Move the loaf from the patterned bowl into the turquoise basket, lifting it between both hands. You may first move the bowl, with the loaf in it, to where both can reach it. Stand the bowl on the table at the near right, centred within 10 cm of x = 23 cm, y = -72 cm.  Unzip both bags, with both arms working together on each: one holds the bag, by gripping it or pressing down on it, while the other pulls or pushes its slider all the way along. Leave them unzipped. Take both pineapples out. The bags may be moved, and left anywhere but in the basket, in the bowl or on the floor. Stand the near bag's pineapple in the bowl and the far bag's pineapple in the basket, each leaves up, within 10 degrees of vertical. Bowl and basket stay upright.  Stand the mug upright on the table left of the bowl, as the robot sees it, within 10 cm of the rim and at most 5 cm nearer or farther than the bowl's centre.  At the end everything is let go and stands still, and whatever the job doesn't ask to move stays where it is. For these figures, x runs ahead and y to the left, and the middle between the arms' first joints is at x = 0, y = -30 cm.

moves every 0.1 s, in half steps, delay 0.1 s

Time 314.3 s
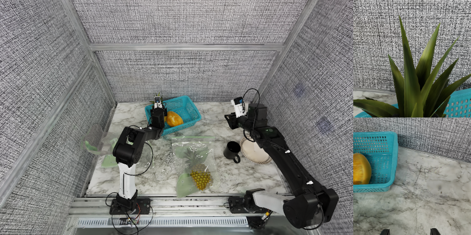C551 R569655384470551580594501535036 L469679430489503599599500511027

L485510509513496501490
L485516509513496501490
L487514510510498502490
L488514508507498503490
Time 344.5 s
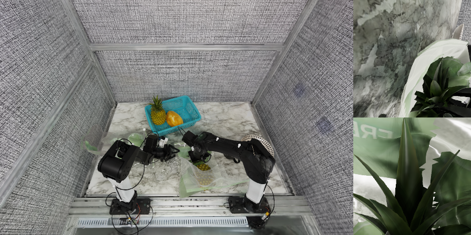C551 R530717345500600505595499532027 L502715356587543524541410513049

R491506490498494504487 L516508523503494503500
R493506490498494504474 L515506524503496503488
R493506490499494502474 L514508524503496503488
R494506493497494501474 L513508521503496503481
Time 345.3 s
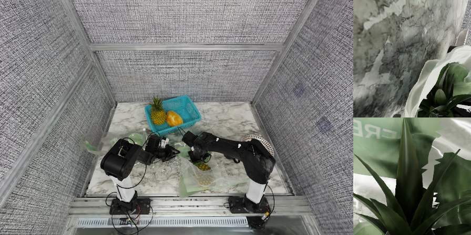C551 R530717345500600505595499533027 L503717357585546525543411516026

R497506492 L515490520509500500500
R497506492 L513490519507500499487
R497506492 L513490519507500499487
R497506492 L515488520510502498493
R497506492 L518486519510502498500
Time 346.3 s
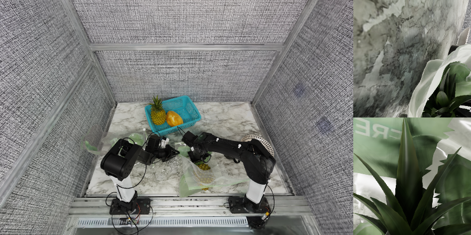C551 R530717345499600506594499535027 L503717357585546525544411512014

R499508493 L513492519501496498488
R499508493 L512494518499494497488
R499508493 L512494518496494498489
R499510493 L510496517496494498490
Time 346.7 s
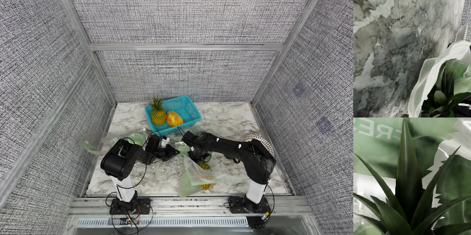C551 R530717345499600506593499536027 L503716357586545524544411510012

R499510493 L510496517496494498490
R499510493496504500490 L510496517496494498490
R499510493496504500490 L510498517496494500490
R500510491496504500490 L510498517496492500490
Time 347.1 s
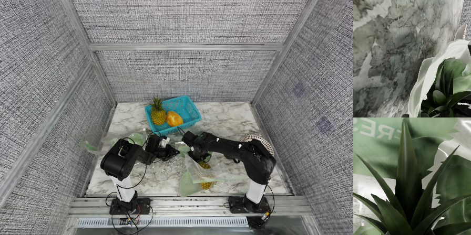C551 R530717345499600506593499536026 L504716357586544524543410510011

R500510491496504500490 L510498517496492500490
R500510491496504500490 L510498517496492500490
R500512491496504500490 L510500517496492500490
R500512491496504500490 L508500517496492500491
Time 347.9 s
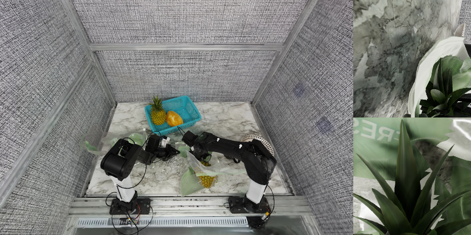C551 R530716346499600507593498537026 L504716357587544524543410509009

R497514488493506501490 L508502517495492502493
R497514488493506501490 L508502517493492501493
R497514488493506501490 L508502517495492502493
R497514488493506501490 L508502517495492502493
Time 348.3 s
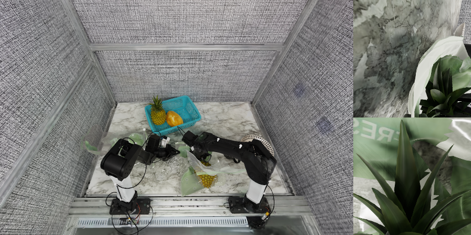C551 R530716346500600508593498537026 L504716357587544524543410509008

R497514488493506501490 L508502517495492502493
R497514488493506501490 L508502517493492501493
R497514488493506501490 L508502517493492501493
R497514488493506501490 L508502517495492502493
R497514488493506501490 L508502517495492502493
R497514488493506501490 L507502518495492502493
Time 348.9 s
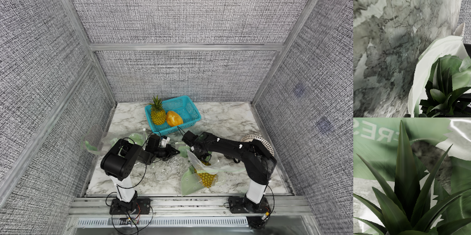C551 R530716346500600508593498537026 L504716357587544524543410509008

R497516488491506500490 L508502517493492501493
R497516488492506503490 L508502517493492501493
R497516488490506502490 L508502517495492502494
R497516488490506502490 L508502517493492501494
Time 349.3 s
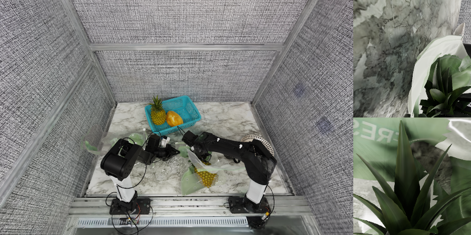C551 R530716346500600508593497537026 L504716357587543524543410509008

R497516488490506502490 L508502517493492501494
R495516487490506502490 L508502517493492501494
R495516487490506502490 L508502517493492501494
R497516488490506502490 L508502517493492501494
R498516486490506502490 L508502517493492501494
R496516485490506502490 L508504517493492501494
R493500497504506506490 L507502518495492502494
R490482509517506512490 L508502517493492501494
R483470523524504515490 L506504516493492501494
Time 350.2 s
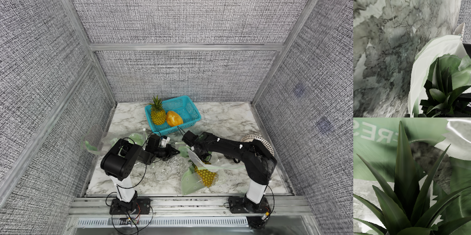C551 R530716346499599510593497536026 L504715357587543524542410508006

R477458538529504517490 L506506516492490503495
R467450555531504518490 L502510516492490503495
R459440574535504520490 L501512513491490505495
R454428589540506522490 L498516510490490507496
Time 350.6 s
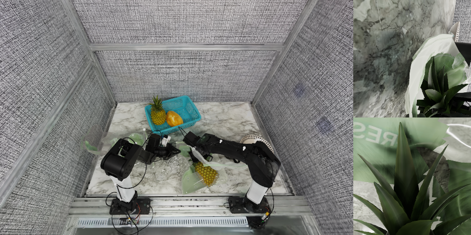C551 R530715347497599514592497538026 L506713358589540523540408506005

R450414603544508524490 L496522509488488508496
R446398616551510529490 L494524508490488509496
R450406603545512527490 L495526507491490509496
R459402598543512526490 L492528508493490510497
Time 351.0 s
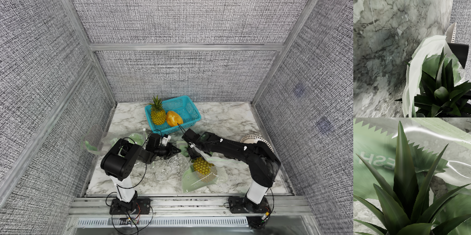C551 R525709355491596526592498540026 L506712358589539523538408509004

R469390585546512525490 L492528508494490513497
R473374582550512526490 L492530508496490514497
R479352576558514528490 L491530509496490514497
R489362565550514524490 L490532509496490514497
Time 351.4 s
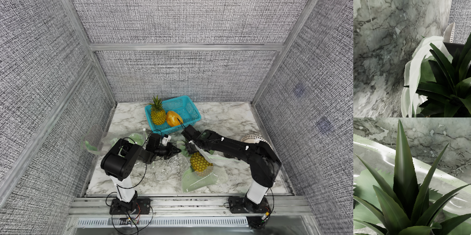C551 R522704362486592537592498540026 L506712358589539523537408510004

R493352560552514525490 L490532509496490514497
R495380546541512520490 L488532508496490514497
R506372546547516518490 L488532508496490514497
R518362547551520518490 L487534510495490515497
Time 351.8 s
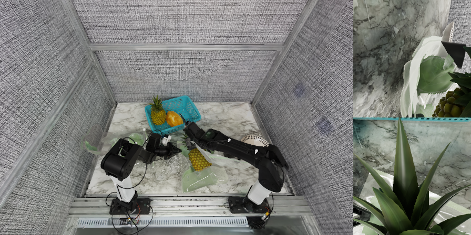C551 R520694366481585549592498538025 L507711358590538523537408510004

R521368546547522517490 L487534510495490515497
R534364548550526516490 L487534510495490515497
R544366550552530512490 L487534510495490515497
R543372545548530510490 L487534510495490515497
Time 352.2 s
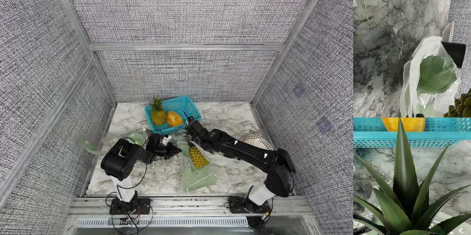C551 R522683369481576563594496533025 L507711358590538522537408510004

R555364544552532512490 L488534508496490514497
R562360543553534513490 L486534507496490514498
R560368537551532514490 L486534507496490514498
R573368537552532512490 L486534507496490514498
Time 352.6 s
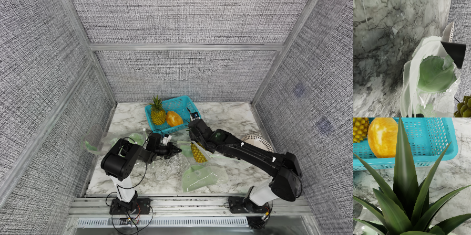C551 R527672372486565575596492525025 L507711358590538522537408510004

R585372535553534513490 L486534507496490514498
R582382532549532513490 L486534507496490514498
R595382533551534514490 L484534506496490514509
R604382531551536514490 L486532507496490514500
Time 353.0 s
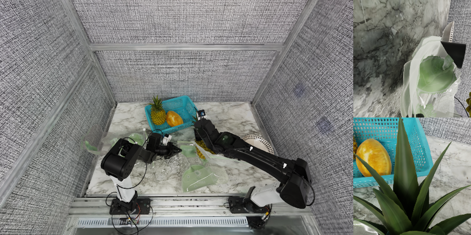C551 R534665374491553584598489518025 L507711358590538522537408509004

R606388527550534516490 L486532507496490514500
R610386523550534516490 L489524504498492510515
R612388519552534516490 L489520504497494507515
R615390516552534516490 L496508500499498502509
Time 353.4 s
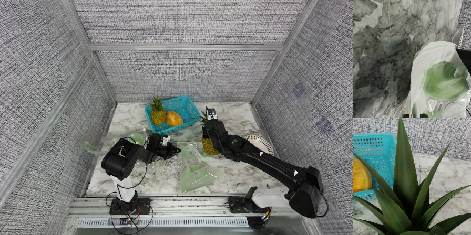C551 R547660376499541591599487507025 L504717360584547526545412515019

R620394511552532516490 L503492497504504495518
R621394508549530517490 L505484498506506492518
R618394504549530517490 L508482497507506490510
R614398500547526517490 L499474493505506489505
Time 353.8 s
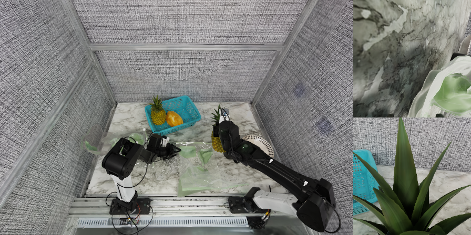C551 R563656377508529595599487495025 L504718360583549528546413516037

R609406496546522516490 L489468491505508489505
R606412492544518515490 L482464486505508489500
R604416487542516514490 L478450486509510489500
R604420483542514514490 L477438483512512488500
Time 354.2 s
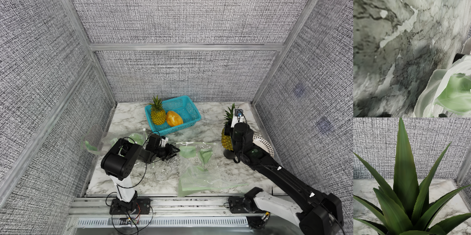C551 R578653376516520597598489486025 L500718359581551528548414518041

R598424480540512513490 L478436481514512489500
R597428477538510513490 L483434479516514494500
R594432476536508512490 L490432478519516497500
R593434473535506509490 L494430480522518501500
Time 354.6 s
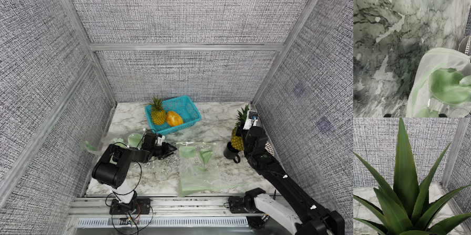C551 R594654374522514597598493479025 L496712358581551529550414513041

R589438472534504508490 L497424488529518504500
R585440472534502506490 L499418497534516506500
R576440472535500505490 L501418503536516507500
R570448474534500502490 L501412503539516511500
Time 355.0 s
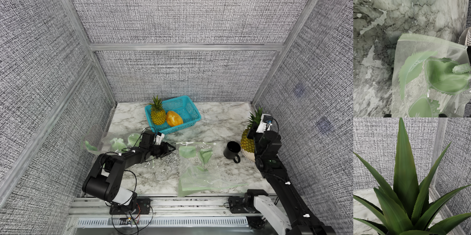C551 R609657371525512596597496475025 L494704357578554531556417500041

R569454473535498500490 L502410501542516514500
R551446479535498500490 L505420498536516512500
R546458481534498497490 L506416496540518513500
R541468486535498496490 L505412498541518516500
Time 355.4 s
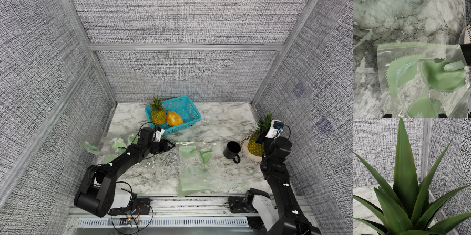C551 R619662368525511596597499475025 L493694357574557536565425485041

R534462487532500497490 L505424498535516509500
R530472487530502496490 L507414499539516511500
R524470491534502493490 L505410498542516514500
R526462490532504492490 L507422499535514509500
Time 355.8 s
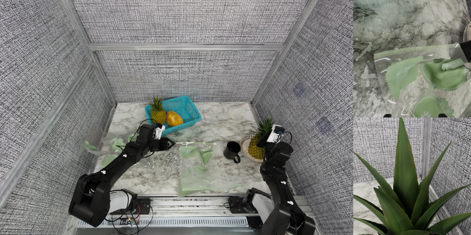C551 R622671367522510597597501477025 L492687357569560541572436472041

R528470491529506493490 L508434501528512501500
R527460492535506491490 L509458500518510495500
R527468492533508490490 L512468499512508492500
R527476492530508491490 L515464500511508490500
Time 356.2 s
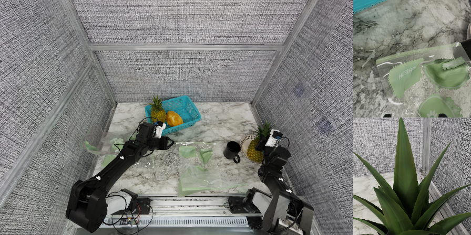C551 R624681366522511597597502478025 L491683357567561543574442466041

R525462493533508490490 L517462501512508488500
R523472493527508492490 L517460501512508488500
R521472492522510494490 L519460502512510488500
R522480490517510497490 L519460502512510488500
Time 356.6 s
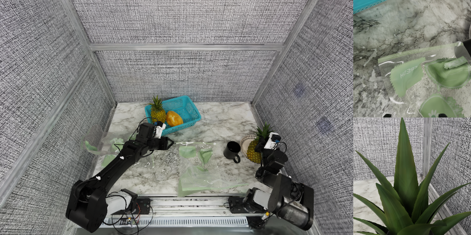C551 R624682367521502598598500479025 L491684357566561543575443467041

R522488490513510499490 L519458502513510486500
R524494491511510500490 L518458504513508486500
R524494491508512501490 L519458502513508486500
R524500491505512504490 L518458504513508486500
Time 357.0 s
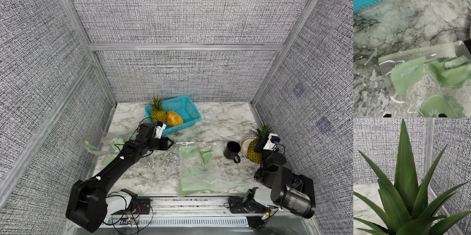C551 R623681367519497598598499481025 L491684357566561543575443466041

R526508492502512505490 L518458504513508486500
R526514492502512505490 L521458503513508486500
R526518492502512505490 L518458504513508486500
R526518492499512506490 L518458504513508486500
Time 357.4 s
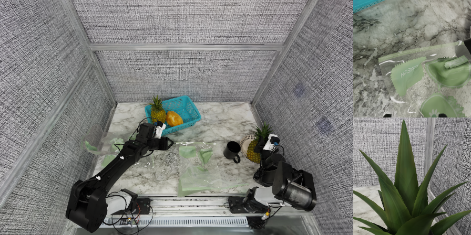C551 R623681367519493598598498481025 L491684357566562543575443466041

R526518492496512509490 L518458504513508486500
R527520492493512510490 L519458502513508486500
R527520492493512510490 L518458504513508486500
R527520492493512510490 L518458504513508486500
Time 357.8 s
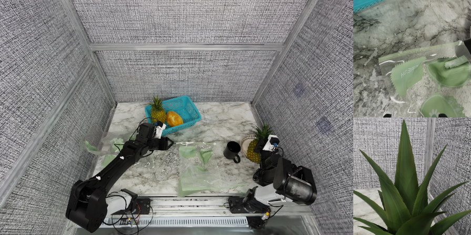C551 R623681367519492598598498481025 L491684357566561543575443466041

R527520492493512510490 L518458504513508486500
R527520492493512510490 L518458504513508486500
R527520492493512510490 L518458504513508486500
R525520493491512509490 L516462503512508488500
R522520494492512508490 L512472503509506491500
R522520494492512508490 L507486503504504495500
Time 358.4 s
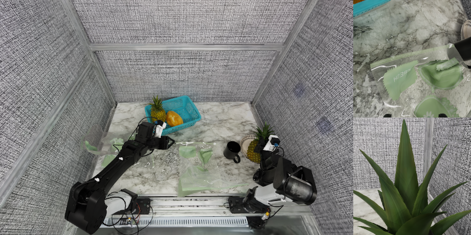C551 R624681367520492598598499480025 L493679357570556544571441461041

R522520494492512508490 L504494502
R522520494492512508490 L502496501
R522520494492512508490
R520518494492510508490
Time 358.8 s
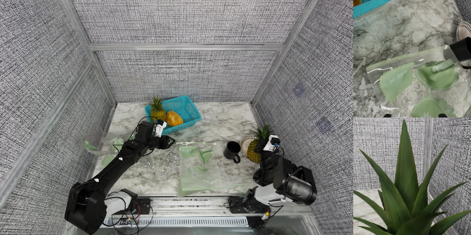C551 R624681366521492598598499479025 L493679357571555544570441461041

R518516495493508506490
R515518496493506506490
R512518499494506504490
R510516498494506504490
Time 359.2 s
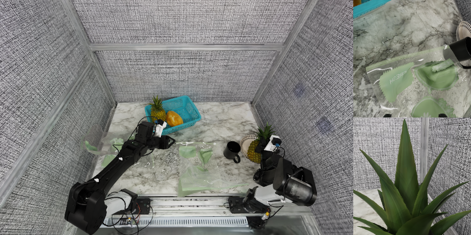C551 R625681366523492597597501477025 L494679357571555544570441460041

R509516500492504503490
R507516499493504501490
R507516499493504501490
R506516501493502501490
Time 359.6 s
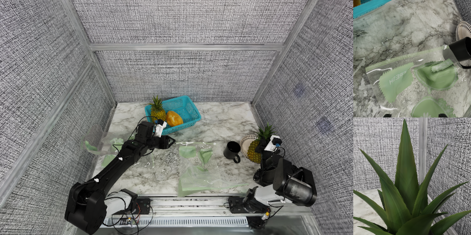C551 R626681366523493597597501477025 L494678357571555544570441460041

R506516501493502501490
R506516501493502501490
R504516500493502501490
R504516500493502501490
R504516500493502501490
R504516500493502501490
R505496502493502501490
R505478504493502501490
R505462509
R502448514
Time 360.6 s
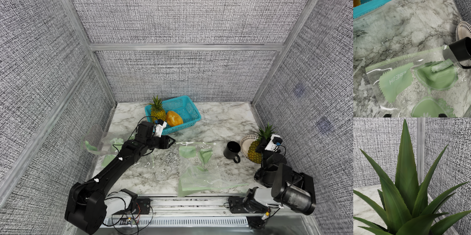C551 R627682366526500597597502474025 L494678357571555544570441460041

R505436528507498499490
R505426539513496495490
R508422552519496491490
R510420561525494489490
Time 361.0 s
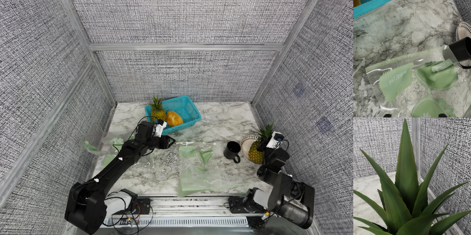C551 R630683369528510596596504472025 L494678357571555544570441460041

R510420566527494488490
R509420563530494487490
R502426555531494485490
R499432548531494485490
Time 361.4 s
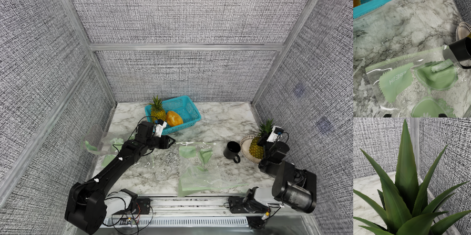C551 R633684377528511595596503472024 L494678357571555544570441460041

R495444537530494487490
R492454527529494489490
R490464522526494490490
R488474517521494492490
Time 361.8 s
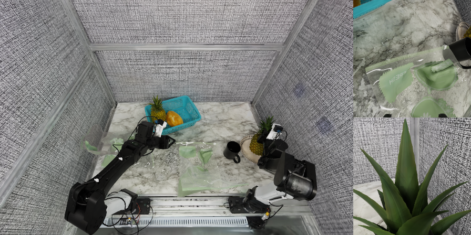C551 R635683381528504596596502472024 L494678357571555544570441460041

R485482513518494495490
R484484511515494496490
R483492510512494497490
R483498508510492498490
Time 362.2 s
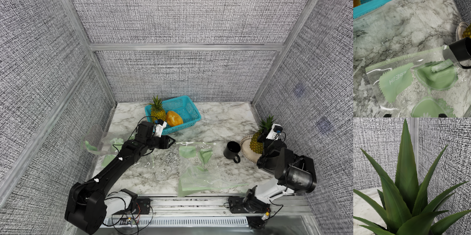C551 R635682382528499596596501472024 L494678357571555544570441460041

R483504508507492499490
R482510507506492501490
R482508507504492502490
R482508505503492503490
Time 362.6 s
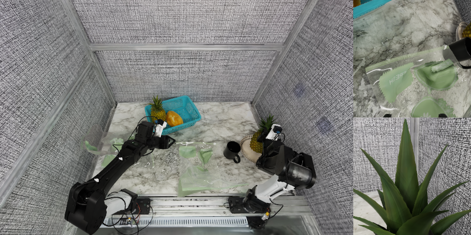C551 R635682382528495596596500472024 L494678357571555544570441460041

R482510505501492503490
R482510505501492503490
R482510505500492504490
R482510505500492504490
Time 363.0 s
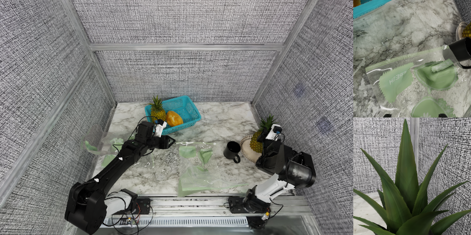C551 R635682382528495596596500472024 L494678357571555544570441460041

R482510505500492504490
R482510505500492504490
R482510505500492504490
R482510505500492504490
R482510505500492504490
R482510505500492504490
R482510505500492504490
R482510505500492504509
R482510505500492504500
R482510505500492504500
R482510505500492504500
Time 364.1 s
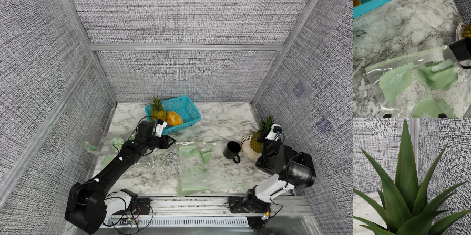C551 R635682382528495596596500472025 L494678357571555544570441460041

R482510505500492504500
R482510505500492504500
R480508500500492504500
R478508495500492504500
R475506482500492504500
R473504473500492504500
R470504465498492504500
R472504464498492505500
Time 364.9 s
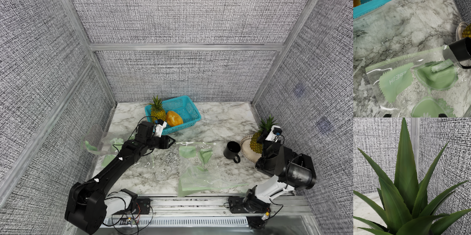C551 R633681378529494596596499471025 L494678357571555544570441460041

R475504463498492505500
R474504465500490504500
R473504466500490504500
R473502473500488504500
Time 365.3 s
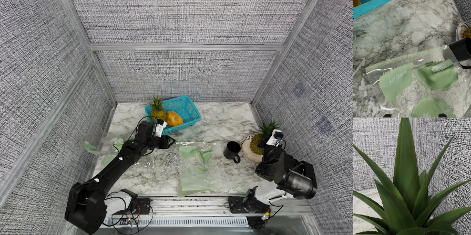C551 R632682371530496595595500470025 L494678357571555544570441460041

R472498479503488503500
R479496488503490503500
R478494490505490502500
R479494488505490502500
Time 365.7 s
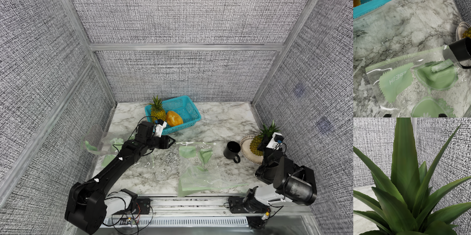C551 R631682368530497595596500470025 L494678357571555544570441460041

R478494486505490502500
R478494486504490502500
R477492488504490502500
R479492493504490502500
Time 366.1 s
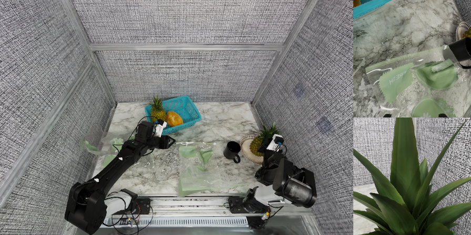C551 R631683366530497595595500470025 L494678357571555544570441460041

R481492498505490502500
R481490503505490502500
R481490503505490502500
R483492503505490502500
R481490503505490502500
R481490503505490502500
R481490503505490502500
R483490503505490502500
R483490503505490502500
R483490503505490502500
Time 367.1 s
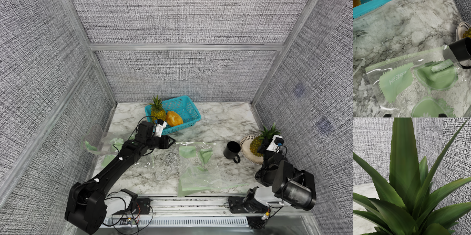C551 R630683365529498596596500471024 L494678357571555544570441460041

R484490502505490502500
R484490502505490502500
R484492502505490502500
R484490502505492502500
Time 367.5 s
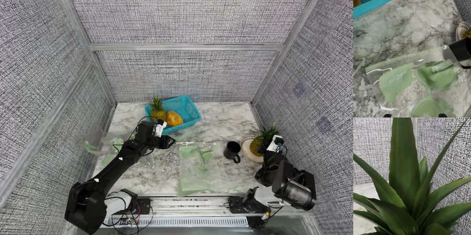C551 R630683365529498596596500471024 L494678357571555544570441460041

R486492502505492502500
R486492502504492502504
R486492502504492502500
R486492502504492502500
R486490502505492502500
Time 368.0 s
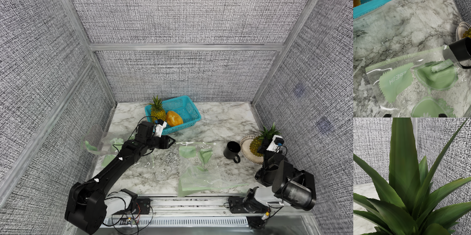C551 R630683365529498596596500471023 L494678357571555544570441460041

R486490502506492501500
R486492502505492502514
R486492502504492502513
R488492503504492502509
